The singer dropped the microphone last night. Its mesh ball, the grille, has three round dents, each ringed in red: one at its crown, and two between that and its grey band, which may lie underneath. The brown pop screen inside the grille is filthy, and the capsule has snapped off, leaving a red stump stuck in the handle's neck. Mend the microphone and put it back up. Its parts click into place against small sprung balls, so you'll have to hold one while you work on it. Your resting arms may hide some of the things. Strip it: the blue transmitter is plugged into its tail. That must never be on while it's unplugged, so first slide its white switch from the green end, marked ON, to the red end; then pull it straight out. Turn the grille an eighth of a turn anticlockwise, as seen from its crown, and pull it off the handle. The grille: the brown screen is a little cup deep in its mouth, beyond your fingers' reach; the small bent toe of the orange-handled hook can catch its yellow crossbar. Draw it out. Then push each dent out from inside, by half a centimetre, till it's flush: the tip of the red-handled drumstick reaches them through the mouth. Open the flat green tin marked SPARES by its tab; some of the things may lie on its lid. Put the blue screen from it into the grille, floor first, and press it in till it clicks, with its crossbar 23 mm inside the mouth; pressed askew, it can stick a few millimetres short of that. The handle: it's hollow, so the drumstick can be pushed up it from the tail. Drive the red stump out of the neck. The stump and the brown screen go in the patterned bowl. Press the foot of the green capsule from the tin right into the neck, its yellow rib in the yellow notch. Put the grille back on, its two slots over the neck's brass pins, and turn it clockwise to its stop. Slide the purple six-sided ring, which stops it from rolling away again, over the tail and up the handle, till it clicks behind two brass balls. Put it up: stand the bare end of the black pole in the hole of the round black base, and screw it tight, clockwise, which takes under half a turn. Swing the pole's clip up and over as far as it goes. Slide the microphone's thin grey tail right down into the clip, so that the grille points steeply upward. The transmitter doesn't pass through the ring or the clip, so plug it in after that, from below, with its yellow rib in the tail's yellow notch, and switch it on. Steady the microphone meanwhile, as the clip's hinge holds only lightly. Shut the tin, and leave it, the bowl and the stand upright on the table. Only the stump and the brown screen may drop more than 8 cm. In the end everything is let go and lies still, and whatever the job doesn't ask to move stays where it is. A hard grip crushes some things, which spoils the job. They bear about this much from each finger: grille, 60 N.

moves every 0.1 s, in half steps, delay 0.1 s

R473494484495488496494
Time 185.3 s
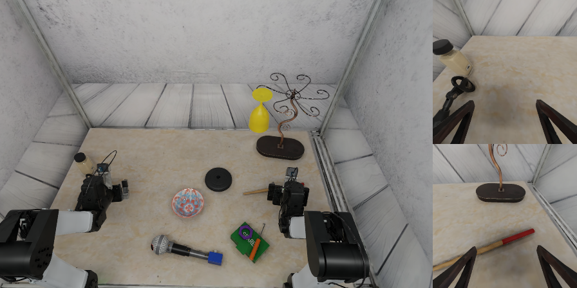C549 R568709379518547586598495483096 L399708382487550586599505512096

R449490468490476493494
R442486464488474492500
R431486459486468492494
R427498451480466490494
R435506452478468489500
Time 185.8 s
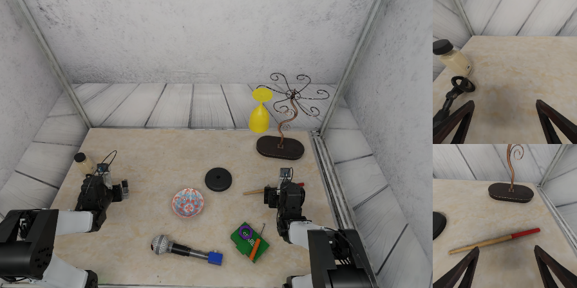C549 R559705375509550586599491495087 L399708382487550586599505512096

R432508449478466489494
R431510444474466488494
R437508450478468489500
R435500452480468490494
R432494455481466488494
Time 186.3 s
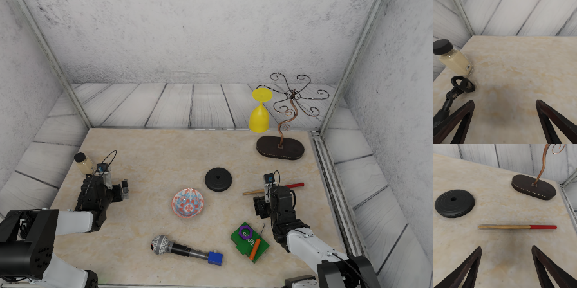C549 R546705365495560580598486517079 L399708382487550586599505512096

R436488462484468489500
R435486460486468490494
R432490455484468489494
R437490459484470491500
R439486459484470489494
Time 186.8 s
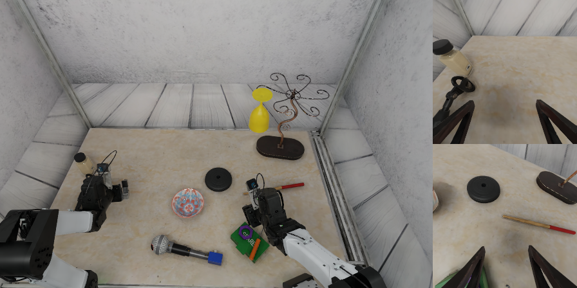C549 R533705357482568571591483539069 L399708382487550586599505512096

R438486457484470489494
R441488460486472492500
R440490457486470492494
R436494456484468489494
R439496459484470489500
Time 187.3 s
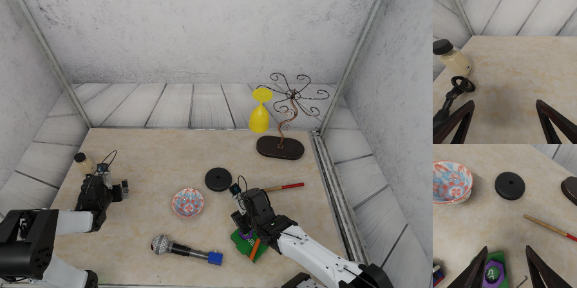C549 R520703349474575560581483557060 L399708382487550586599505512096

R436498456484470489500
R434500454483468489500
R440498457484470491500
R438498457484470491500
R435498452484468491500
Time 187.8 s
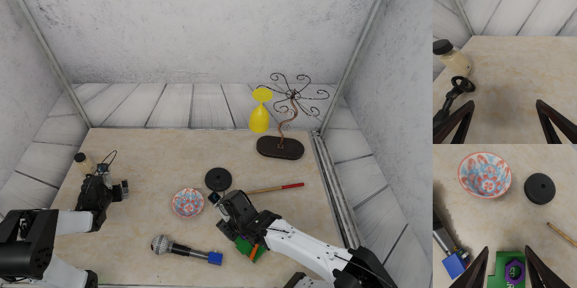C549 R507704341468582547566484573059 L399708382487550586599505512096

R438500455484470491500
R435500452484468491500
R433502451482468491500
R438500455484470491500
R437502452484468491500
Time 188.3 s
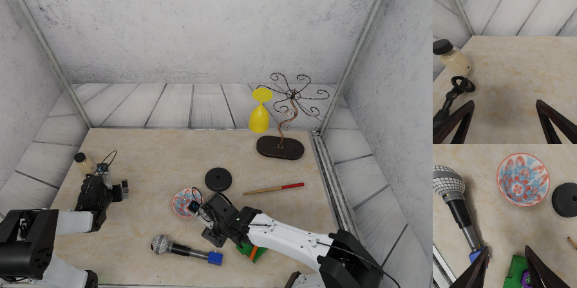C549 R494705333465588532550488586059 L399708382487550586599505512096

R441502451484468491500
R441504451484468491500
R461502463487478494500
R469502470489482495500
R473500471489482495500
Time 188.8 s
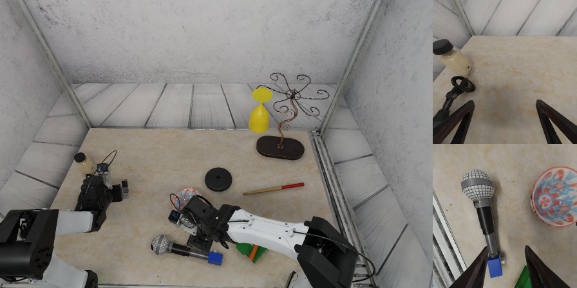C549 R483706327465592519535494594059 L399708382487550586599505512096

R469500472489482495500
R471500473491482495500
R478500475491484495500
R480500475491486495500
R481500478493488496500
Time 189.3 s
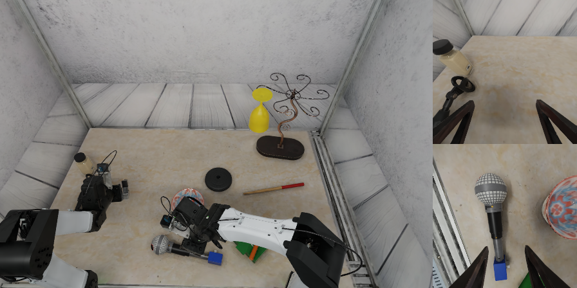C549 R478707324466593513527497596059 L399708382487550586599505512096

R481500478493488496500
R483500478493488496500
R487498481492490498500
R492498485494492498500
R496498486494492498500
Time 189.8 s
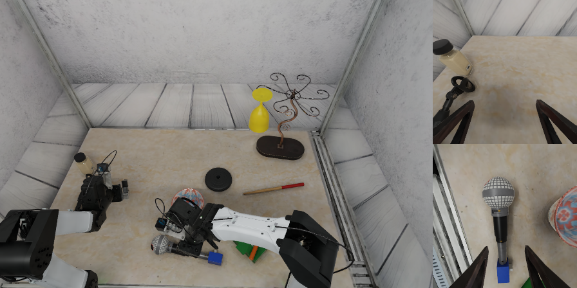C549 R475707322466594510523498597059 L399708382487550586599505512096

R495498488496494499500
R495498488496494499500
R495498488496494499500
R496498491496496499500
R498498493
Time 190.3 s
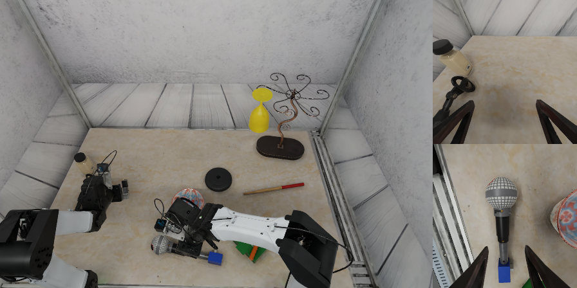C549 R475707321466594508521500598059 L399708382487550586599505512096

hold
hold
hold
hold
hold
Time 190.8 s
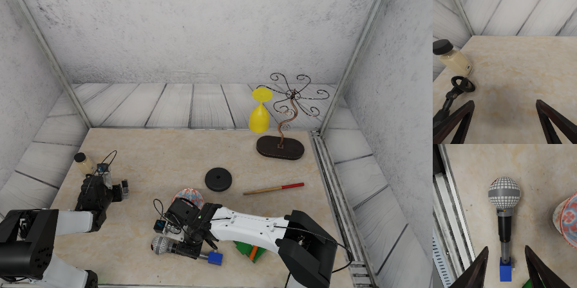C549 R475707320467594506521501598059 L399708382487550586599505512096

R489526501
R479548500501502502500
R479548502
R485550502
R486544506503506505500
R488544507503506505500
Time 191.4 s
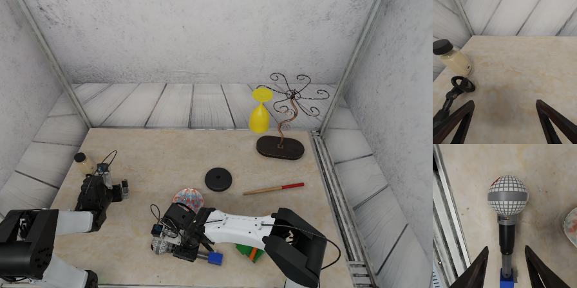C549 R472713320467594506519501598059 L399708382487550586599505512096

R493536504501506502500
R494532505501506502500
R497526503501506502500
R501528502502506501500
R504530501
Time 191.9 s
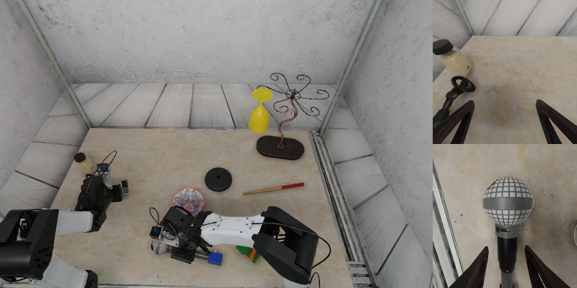C549 R469719320465593506519500598059 L399708382487550586599505512096

R503530503
R503530503
R505526504
R508520502
R510516503
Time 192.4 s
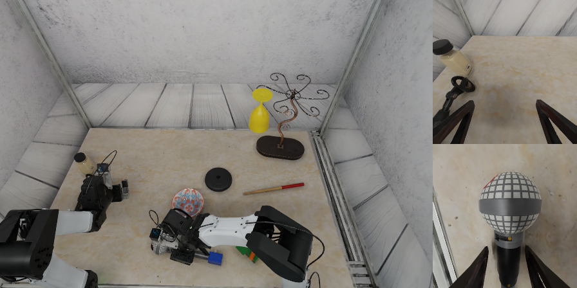C549 R468722320465593506519501598059 L399708382487550586599505512096

R510514503
R512514501
R512514501501506498500
R510512503
R505504504
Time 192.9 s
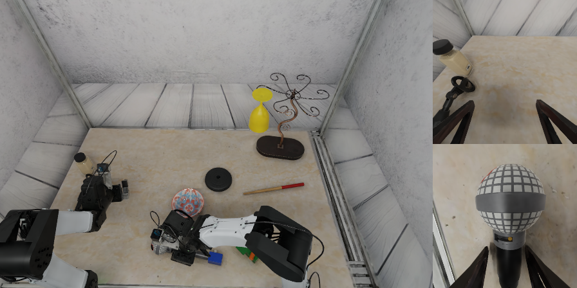C549 R469723320465593507520501598059 L399708382487550586599505512096

R501500504
hold
hold
hold
R502500501500500500460
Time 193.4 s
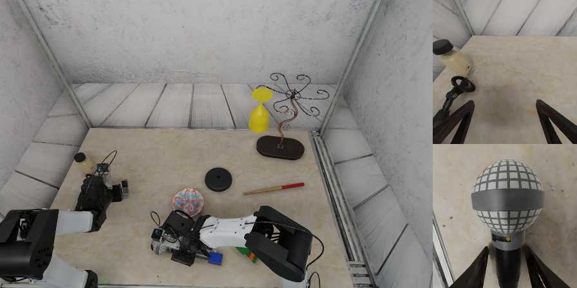C549 R469724320465593507522500598059 L399708382487550586599505512096

R502500501500500500460
R500500500500500500478
R500500500500500500486
R502500501500500500486
R500500500500500500486
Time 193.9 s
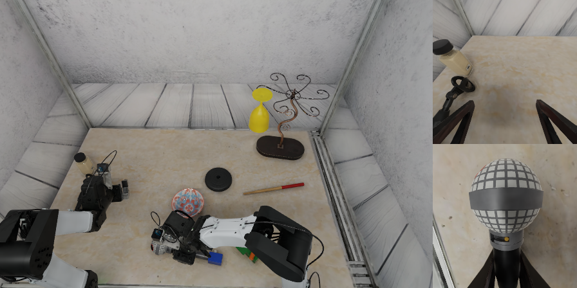C549 R469724320465593508522500598032 L399708382487550586599505512096

R502470501
R502440501
R502434501
R513416498499510502490
R523408494501520502490
R540408491499534502490
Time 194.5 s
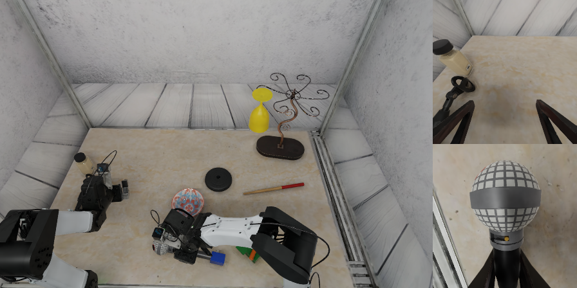C549 R472719319469595507524501597032 L399708382487550586599505512096

R551414488499544502490
R558428488498550499490
R567442486495554496490
R571454492493558494490
R571458498494560492490
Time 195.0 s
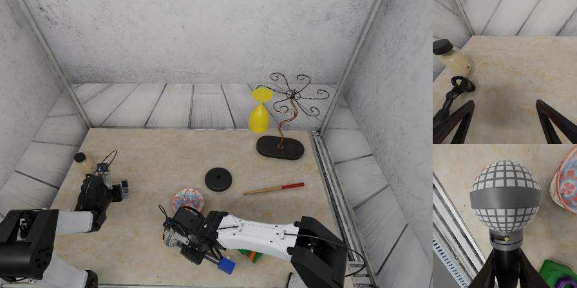C549 R482707317472595513549502587032 L399708382487550586599505512096

R570462504496560493490
R566464509496560493490
R557466513497552495490 L519494478500506508492
R550468515499548496490 L538488455499514516492
R543468517501542498490 L552480436500518523500
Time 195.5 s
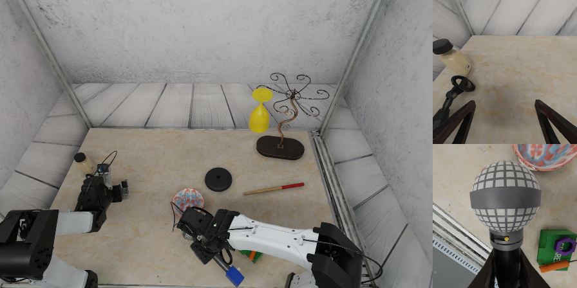C549 R493703317484597516575501567032 L400708381488550585599506511090

R529468515504532501490 L537478451500514521500
R526468518504530501490 L531482451500512523491
R525468522504532501490 L533492445497512526491
R530468525502536501490 L544494429495516530500
R520466523504528501490 L527494450497510524500
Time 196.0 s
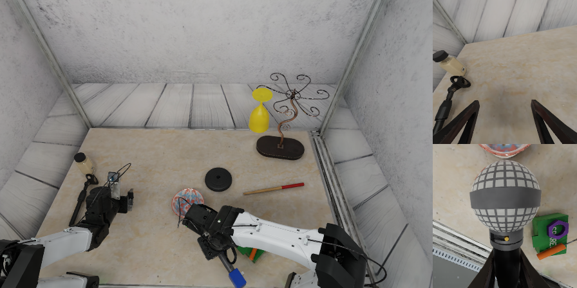C549 R500703319491598516587500550032 L412703370494547588598518497080

R518464524506528502490 L522496452498508527491
R520466525506530502490 L526502447495508530491
R525468530504534501490 L540500435497514532500
R528470533504540499490 L542492435501516534492
R529470536502542499490 L538496436499512537492
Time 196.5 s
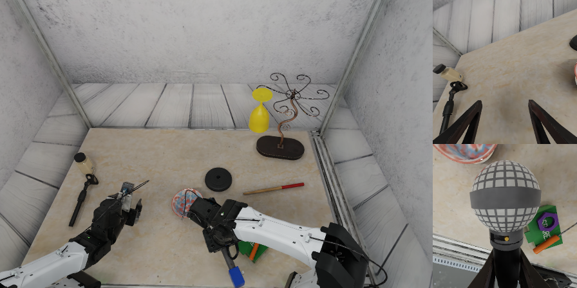C549 R504702322495599517595499533032 L424699360500544590593532484070

R526474533503538497490 L527504443498508537500
R527480535502540494490 L526504447499508539492
R529484538500540494490 L527496450505510541492
R526484533502536494490 L523488463506508535500
R527482535502536494490 L531480465509508532491
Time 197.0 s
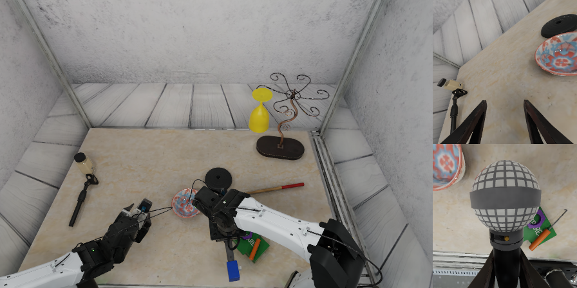C549 R509701328502599515600497508032 L436700348507545589581550469057

R527484535502536494490 L536472469512506531491
R525484536502534494490 L544472469512508529495
R526486539500538492490 L546472470515508527491
R526486541500538492490 L548474470517506528491
R524486538500536492490 L545472476516506523495
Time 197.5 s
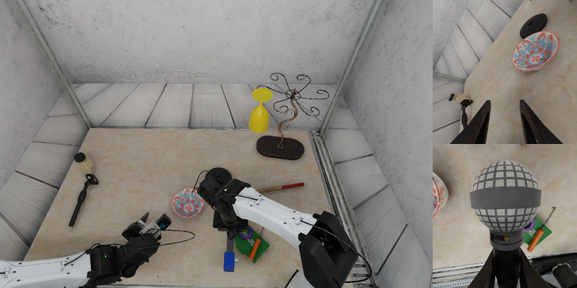C549 R513701334508599512599494486032 L448698339511542590563567461042

R528488539500536492490 L552472478519508522500
R530490540500538492490 L554472480519508522500
R527490537500536492490 L551476482519508522500
R527490535500534492490 L561476485519510522500
R525490535498534491490 L566476488519510522500
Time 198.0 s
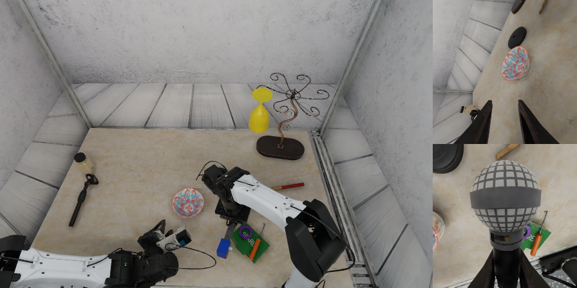C549 R517703342513599508593491464032 L462697333516538591546579459039

R529490538498536491490 L579476488520512525500
R529492542497538489490 L588476490522516523500
R532492541497540489490 L590476493522518523500
R528490533497536489490 L575476499521516521500
R530490532497536489490 L580476505523516521500
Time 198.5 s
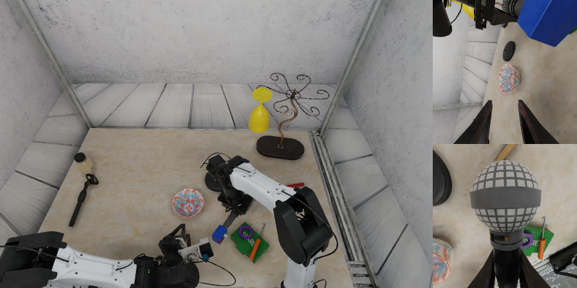C549 R520705350516599502582488443032 L477697330521533592526589462039

R530490532497536489490 L585476508523516519500
R530492532495534488490 L585480510523516519500
R526490518496524491490 L558478509517510511500
R524488511496520491490 L550476508515510506500
R523486507495518490490 L548478508513508506500
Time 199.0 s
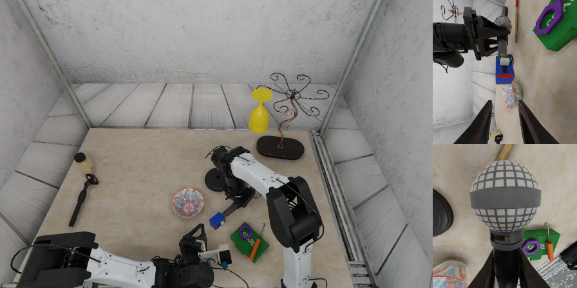C549 R523707357518598497568485429032 L490697330527528592509595469039

R521486513495518490490 L549484510513508506500
R522488511495516490490 L545488511511508505500
R520488504496514491490 L536488511509506505500
R519486499496512493490 L535488510508506502500
R518486501496510493490 L533488510506504500500
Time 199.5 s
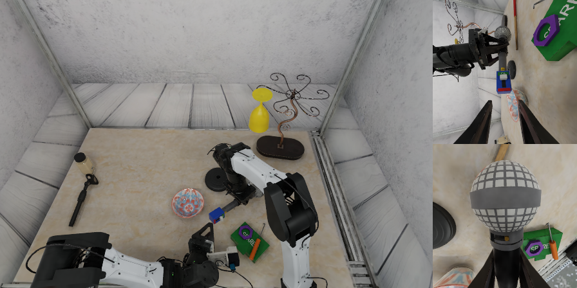C549 R524707360519598495561484423032 L497697331530524592501597475039

R518486503496510493490 L531490509504504499500
R518486503494510492490 L528492510504504501500
R516486501494508492490 L526490510
R515486498496506493490 L519492508
R514484494496504493490 L515494506
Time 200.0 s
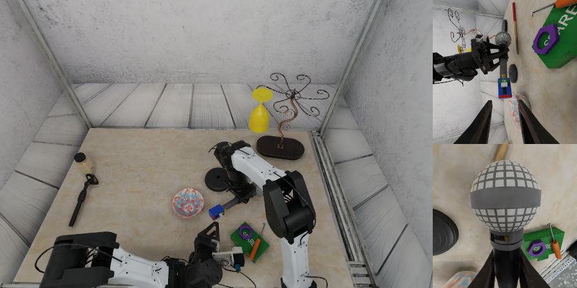C549 R525708362520598493557483420032 L501697332532522592498597477039

R515484492496502493490 L511494505
R515484492496502493490 L508494507
R514484494496500493490 L508494507
R512486493495500494490 L508494507
R512490495 L509496505
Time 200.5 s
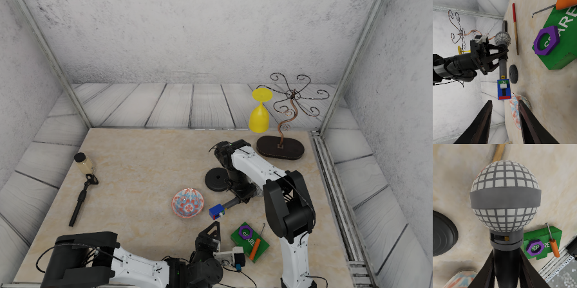C549 R526707362521598492556482419032 L502696332533522592498597477039

R507496496 L505496504
R505500497
hold
hold
hold
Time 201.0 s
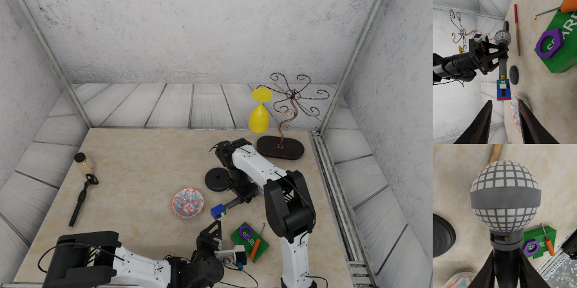C549 R527706361523597491555479419032 L503696333533521592499597478039

hold
L506502514501498496491
L512502529500496494491
L515502536500496492495
L516500532500496492500
L514498523500500492500
L514500517
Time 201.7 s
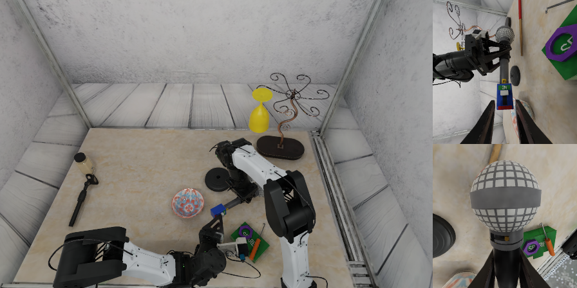C549 R527706361523597491555479419032 L504696339530520593503597478031

L510500515
L510502515
L510502515
L511502514
L508502507
